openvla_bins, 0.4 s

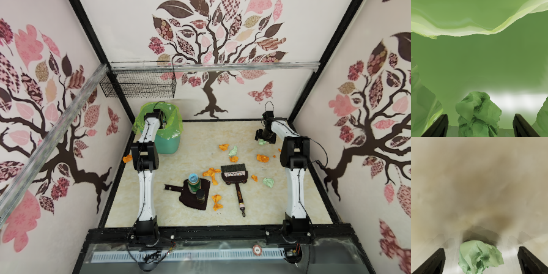R 383 24 1092, 10 41 91, 95 22 -21, 78. L -267 37 1058, 0 55 83, 100 3 -3, 67. Camera 888, -1 -63 -77

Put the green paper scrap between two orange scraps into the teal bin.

128 127 128 128 128 128 216 127 72 84 182 127 128 187
